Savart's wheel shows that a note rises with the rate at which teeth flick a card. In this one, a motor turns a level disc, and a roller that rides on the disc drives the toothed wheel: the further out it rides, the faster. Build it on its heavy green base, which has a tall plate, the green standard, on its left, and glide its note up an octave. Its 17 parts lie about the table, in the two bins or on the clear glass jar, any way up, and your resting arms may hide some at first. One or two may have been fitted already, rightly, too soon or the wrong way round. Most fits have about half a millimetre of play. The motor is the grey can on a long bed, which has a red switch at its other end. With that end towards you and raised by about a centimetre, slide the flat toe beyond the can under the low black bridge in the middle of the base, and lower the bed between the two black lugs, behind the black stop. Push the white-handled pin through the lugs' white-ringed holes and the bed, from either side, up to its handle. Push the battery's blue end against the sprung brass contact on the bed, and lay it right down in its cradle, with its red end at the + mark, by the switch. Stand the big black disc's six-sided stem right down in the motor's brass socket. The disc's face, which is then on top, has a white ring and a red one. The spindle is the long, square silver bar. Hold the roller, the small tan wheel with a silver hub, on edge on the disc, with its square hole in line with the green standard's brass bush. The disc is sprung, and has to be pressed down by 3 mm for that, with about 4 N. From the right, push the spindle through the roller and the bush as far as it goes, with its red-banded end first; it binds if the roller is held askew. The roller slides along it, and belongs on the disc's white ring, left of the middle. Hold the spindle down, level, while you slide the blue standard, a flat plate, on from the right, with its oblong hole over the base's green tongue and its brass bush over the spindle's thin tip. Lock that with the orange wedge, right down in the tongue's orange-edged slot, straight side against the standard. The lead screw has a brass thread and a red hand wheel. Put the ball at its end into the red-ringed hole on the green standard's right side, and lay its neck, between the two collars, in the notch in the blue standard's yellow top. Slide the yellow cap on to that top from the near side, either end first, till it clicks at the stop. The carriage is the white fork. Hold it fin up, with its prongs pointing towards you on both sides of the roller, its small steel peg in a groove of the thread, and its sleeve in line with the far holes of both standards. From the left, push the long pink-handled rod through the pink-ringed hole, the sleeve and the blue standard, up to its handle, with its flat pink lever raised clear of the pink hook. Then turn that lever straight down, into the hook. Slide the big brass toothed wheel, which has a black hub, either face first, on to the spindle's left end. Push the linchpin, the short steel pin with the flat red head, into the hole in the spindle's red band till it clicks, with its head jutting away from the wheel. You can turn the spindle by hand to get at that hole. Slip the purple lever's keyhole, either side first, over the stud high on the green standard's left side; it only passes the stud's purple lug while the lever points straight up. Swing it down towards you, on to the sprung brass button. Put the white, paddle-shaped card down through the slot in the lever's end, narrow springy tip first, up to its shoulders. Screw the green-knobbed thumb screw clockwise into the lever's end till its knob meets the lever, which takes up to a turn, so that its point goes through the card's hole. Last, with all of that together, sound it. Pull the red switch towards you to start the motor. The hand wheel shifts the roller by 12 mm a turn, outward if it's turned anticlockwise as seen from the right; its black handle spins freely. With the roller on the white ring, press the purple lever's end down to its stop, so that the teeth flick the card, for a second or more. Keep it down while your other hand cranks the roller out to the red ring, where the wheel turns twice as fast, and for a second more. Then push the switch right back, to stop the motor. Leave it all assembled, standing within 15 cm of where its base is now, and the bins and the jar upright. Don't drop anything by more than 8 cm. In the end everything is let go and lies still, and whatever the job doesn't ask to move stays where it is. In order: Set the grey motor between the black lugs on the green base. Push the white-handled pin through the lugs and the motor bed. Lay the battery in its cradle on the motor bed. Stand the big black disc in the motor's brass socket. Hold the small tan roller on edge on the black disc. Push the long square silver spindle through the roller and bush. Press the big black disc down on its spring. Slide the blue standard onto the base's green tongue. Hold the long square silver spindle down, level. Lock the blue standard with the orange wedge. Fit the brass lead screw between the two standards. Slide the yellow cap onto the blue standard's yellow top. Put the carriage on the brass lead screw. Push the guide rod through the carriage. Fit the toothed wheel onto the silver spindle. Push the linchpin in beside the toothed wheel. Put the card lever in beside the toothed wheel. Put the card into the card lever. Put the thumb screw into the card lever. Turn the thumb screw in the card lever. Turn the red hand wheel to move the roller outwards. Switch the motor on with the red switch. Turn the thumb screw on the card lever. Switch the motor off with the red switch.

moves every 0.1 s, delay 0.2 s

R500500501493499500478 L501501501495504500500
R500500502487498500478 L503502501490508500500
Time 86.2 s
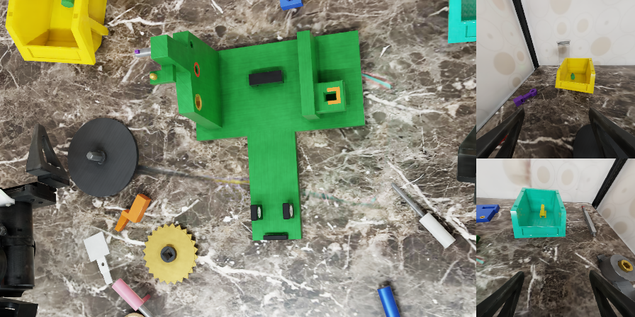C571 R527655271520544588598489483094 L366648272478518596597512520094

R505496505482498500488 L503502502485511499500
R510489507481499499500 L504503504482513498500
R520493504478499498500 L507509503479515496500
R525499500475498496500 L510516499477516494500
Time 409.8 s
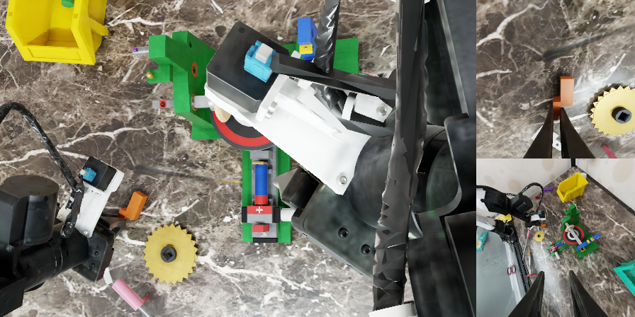C571 R477591255433573517548524584040 L396672241510597521589501454010

R468527500485500501500 L501472504503500499491
R469525499485500501500 L502470505504500499491
R465528497483500502500 L509470505510499497491
R464529494481501503500 L515471504515500496491
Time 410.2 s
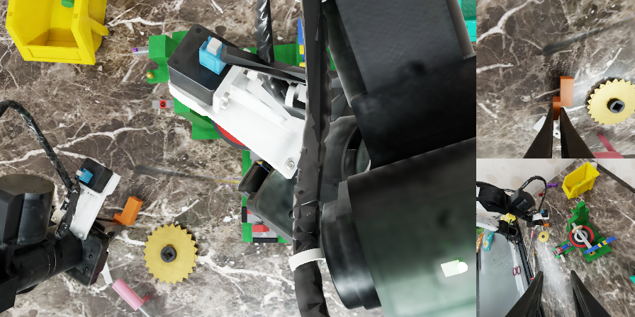C571 R468597255433574508547533582040 L395668241510598520589501454010

R469524493483501503500 L515476503515499496491
R468523490482501504500 L523474503517501494491
R467522488481501504500 L529471506518501492491
R472519488483500503500 L527473507517501493491
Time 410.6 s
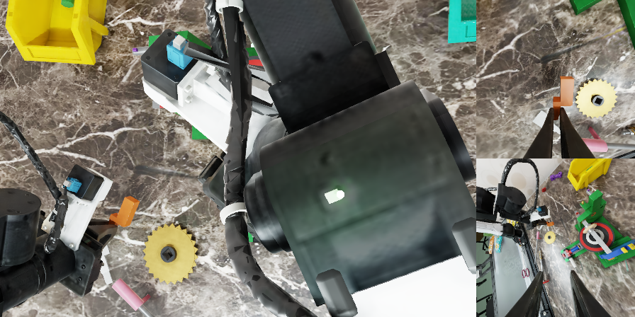C571 R459605255433574498548545576040 L399662240514595530588502452010

R472520486482500503500 L529468507518502491491
R473521484480500503500 L530466505518503491491
R476518485482500503500 L528468503516504491491
R474519482481499503500 L530463502516505490491
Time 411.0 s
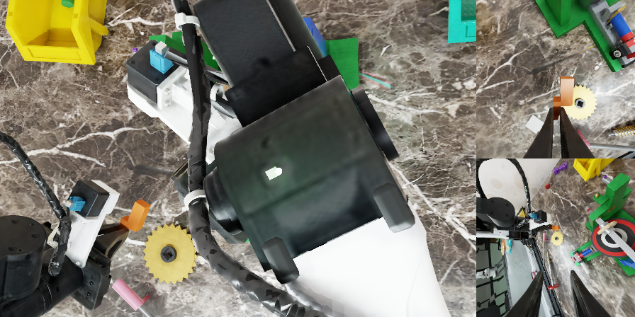C571 R453609252432572490548555569040 L407656240520590539585504448010

R476518481481498502500 L528463501516505489491
R478516482482498502500 L526464500515505490491
R482513484484497503500 L523464500515504489491
R486509486487496503500 L519468500514503490491
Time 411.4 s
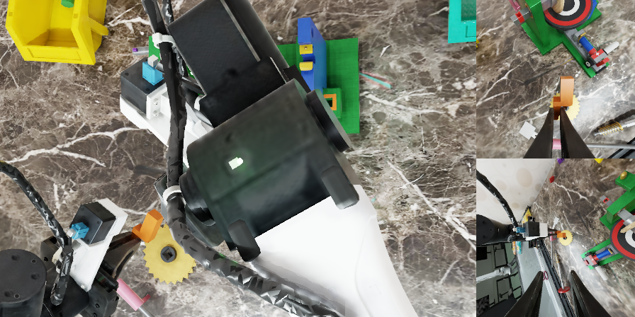C571 R445615248431569478547566559040 L416648238532582547580504440010

R489506487489495504500 L517470500513503491491
R490505487490495503500 L514473500512502491491
R491503488491495503500 L512476502510501492491
R492500489493495503500 L510478502509501493491
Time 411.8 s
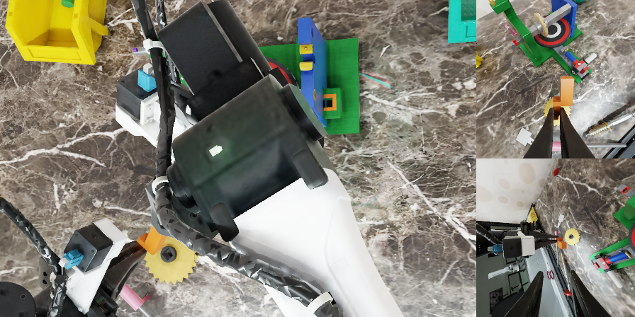C571 R442617247430565471544571554040 L421642236539576552577505436010

R492500490494495504500 L508478502511500492491
R491501490495496503500 L506476502514500491491
R490503489496496503500 L505475502516501490491
R490505490496497502500 L505474504516500490491
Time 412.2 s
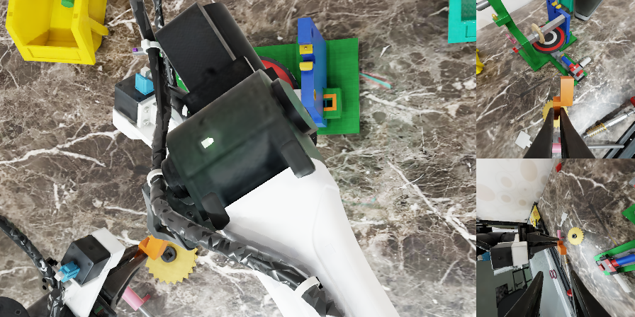C571 R441618246430563468542574553040 L422641235542573555576506435010

R492505491496498502500 L506476505513500492491
R495505493496498501500 L507479505511500493491
R497504494496498501500 L506481505509500494491
R497501494496498502500 L505483505507500495491
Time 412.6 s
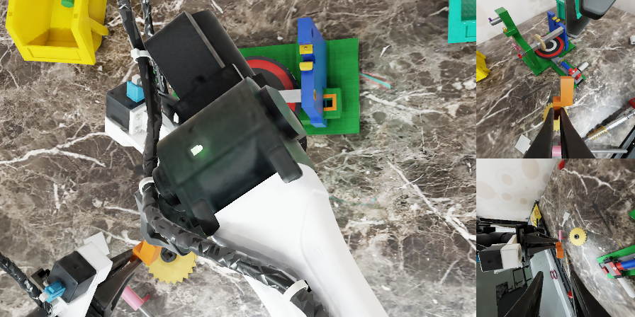C571 R439618244430563467541574553040 L421639235545567559576507435010

R497501494496498502500 L505482504507500495491
R497501494496498502500 L505482504507500495491
R497502495496499501500 L505484504506500495491
R498503496497499500500 L504488503504500496491
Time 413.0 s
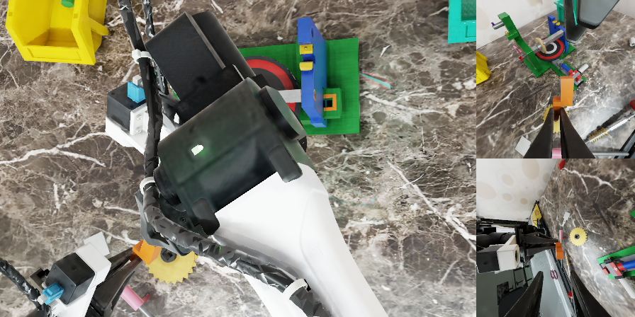C571 R439618244429562466541575553040 L422637235546564561576508435010

R499504497 L502494502
R500504498 L501498501
R501503499
hold
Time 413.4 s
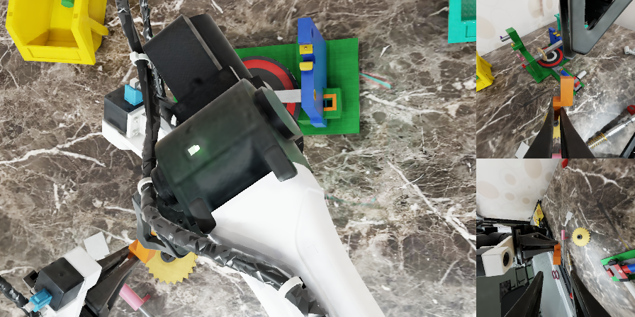C571 R438618243429561464539576552040 L423634236548560564576508435010

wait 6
R497500499505499498500
R494501497508498495500
R491504496508498495500
R490506497507499496500
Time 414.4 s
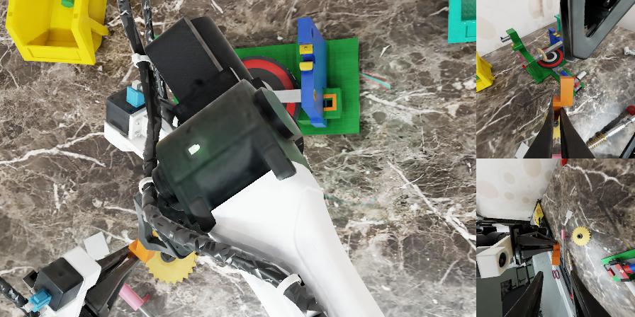C571 R438619243430561464540576552040 L423634236548560564576508435010

R491506501506501498500
R492507503505502498500
R494506503504503498500
R494503502504502499500
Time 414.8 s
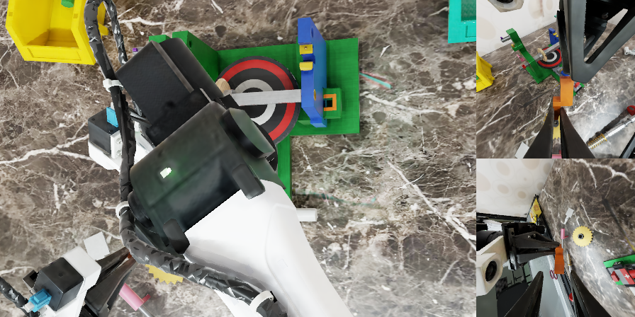C571 R434622240433565463540573555040 L423634236548560564576508435010

R494503502504502499500
R494502502504502499500
R494501502504502500500
R496499503503503500500
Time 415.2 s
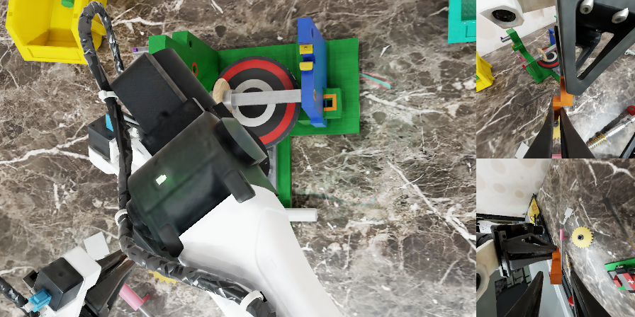C571 R432624239434565463541573555040 L423634236548560564576508435010

R499497504503503500500
R500494505504502500500
R500493505504502500500
R500493504504502500500
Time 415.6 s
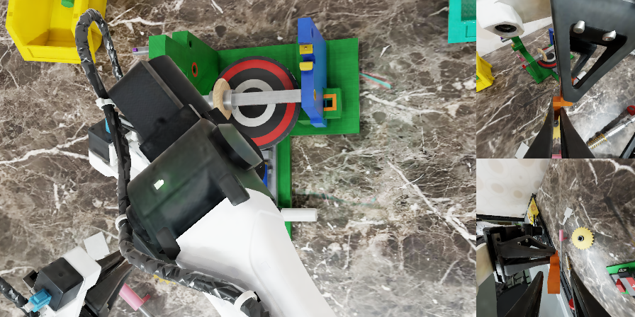C571 R431626238434565463541573555040 L423634236548560564576508435010

R500493504504502500500
R500492503503501501500
R500492501503501501500
R500492500
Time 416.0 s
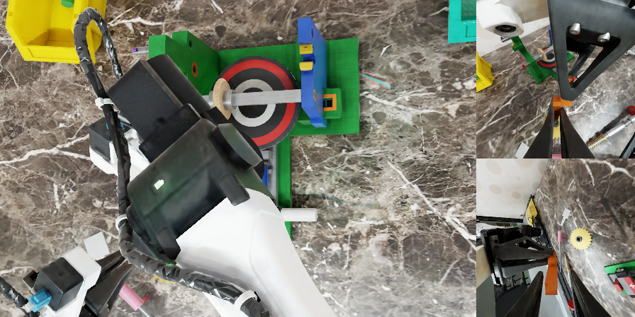C571 R431627239434567465543571555040 L423634236548560564576508435009

R500493500
R500497500
hold
hold
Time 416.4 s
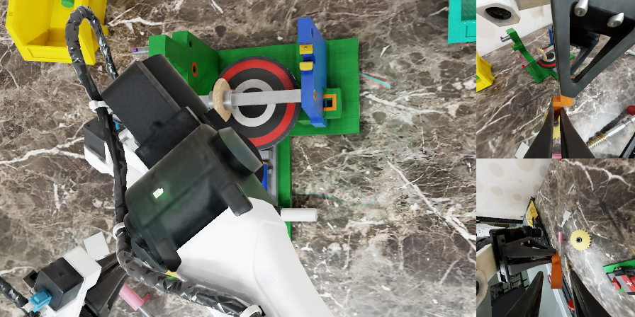C571 R431624239433567467543570557040 L423634236548560564576508435009

R500502500
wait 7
R500502500499499500460
R500502500499499500460
R499501500500499500481
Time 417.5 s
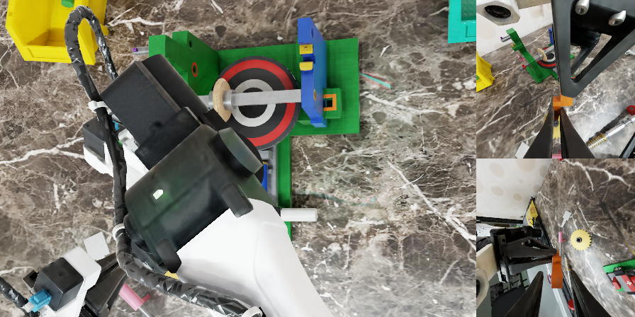C571 R431624239433567467543570557029 L423634236548560564576508435009

R499501500499499500487
R499502500499499500487
R499502499499499500487
R499502499
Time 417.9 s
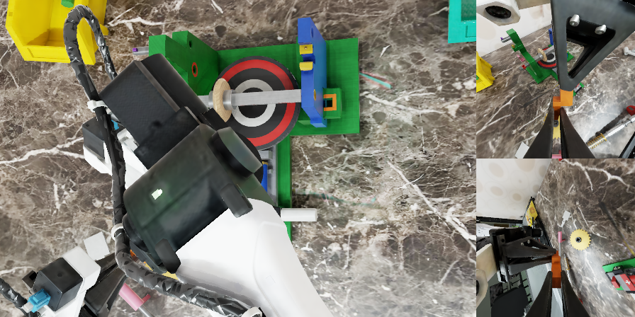C571 R432624239433567468543570557013 L423634236548560564576507435010

R499502499
hold
hold
hold
L500500500501500500514
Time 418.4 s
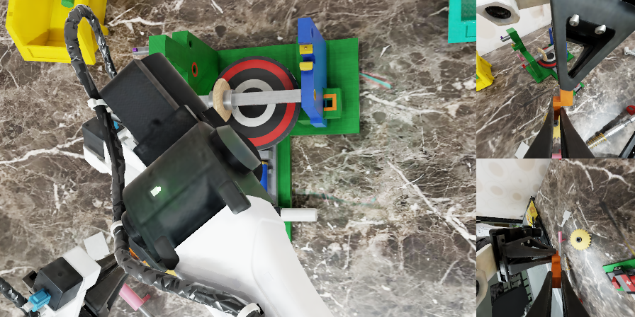C571 R431624239434567467543570557013 L423634236548560564576507436010

L500499500501500500509
L500500500501500500507
hold
hold
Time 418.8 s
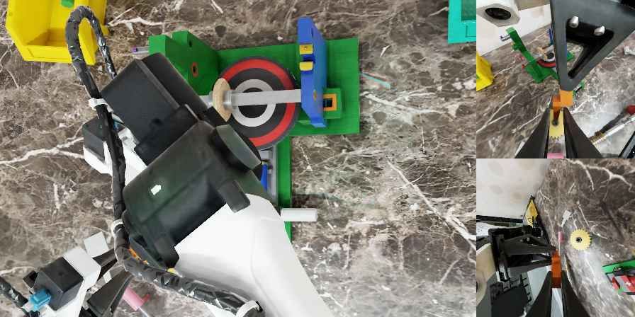C571 R431624239434567467542570557013 L423634236548560564576507436019

hold
hold
L496496494
L491492489
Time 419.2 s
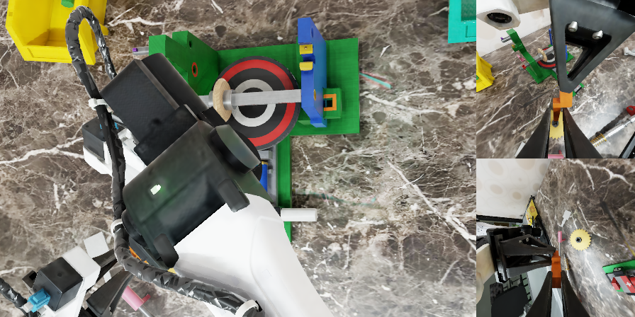C571 R431625239434567466542570557013 L423634236548560564576507435018

L487489484
L484489482498499502500
L488494487497499503500
L491498493497498503500
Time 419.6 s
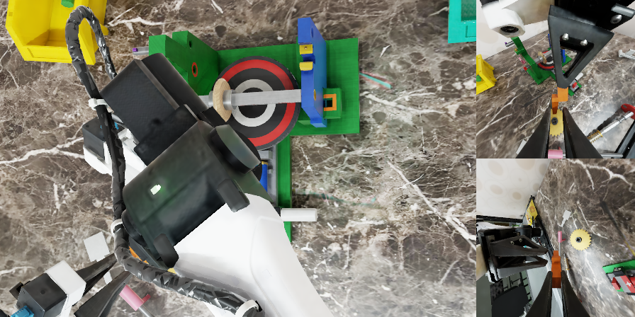C571 R431625239434567466542570557013 L422630233551557565575507435018

L494502497497498503500
L495503499497498502500
L496501500497498502500
L497500500498498501500
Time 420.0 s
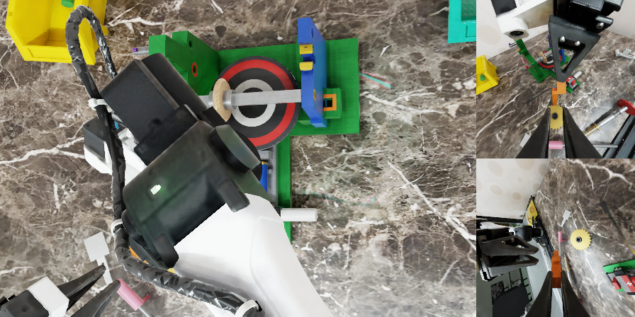C571 R431625239434567466543571557013 L420628231551557565575508434018

L498500500
L498501500
hold
hold
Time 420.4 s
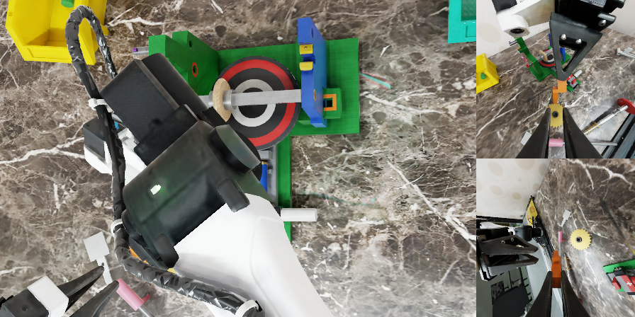C571 R431625239434567466543571557013 L419628230549559564575508435018

hold
hold
R513505506504500497490 L497496501
R527510512508499493490 L494493500
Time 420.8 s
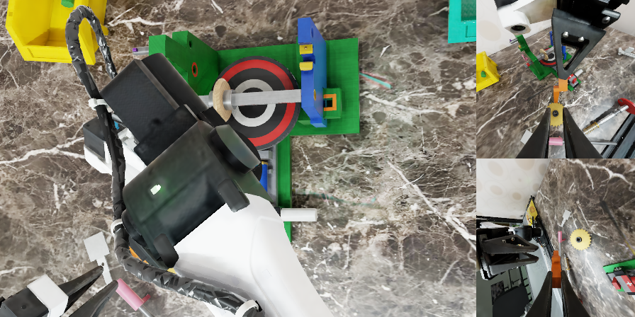C571 R431625239434567466543571557013 L419629230549559564576508436018

R530512513509499491490 L494492500
R538516518513497490490 L493496500495502499500
R543519522517494491490 L493501500489504499500
R537516518516494492490 L495502498489505498500
R539516519517491493490 L493504506487504498500
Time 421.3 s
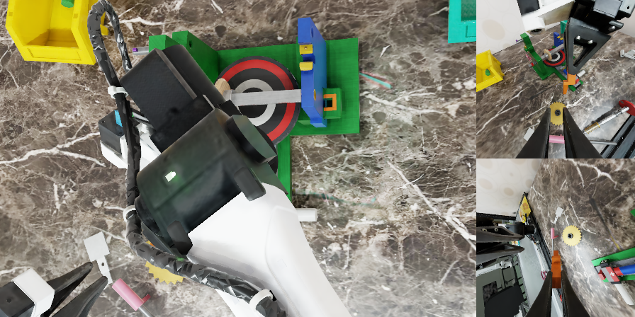C571 R438628243439573470545563564014 L415626233546560565579505439018

R541514520519489493490 L489506513485503497500
R535510515516490494490 L490504513488503497500
R538511517516490493490 L489501515490503496500
R539511516516488493490 L488500515492504495500
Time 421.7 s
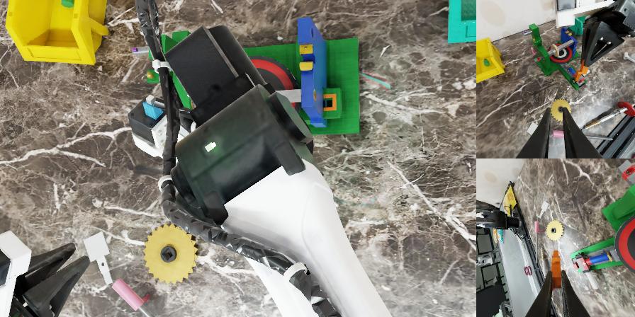C571 R447633248444580476542552575014 L409627240543568559583496444018

R536509514515489493490 L488495515495503495500
R540509516515488492490 L485494518495502495500
R542509517515487492490 L484496518495502494500
R538508514514488492490 L485496516495502494500
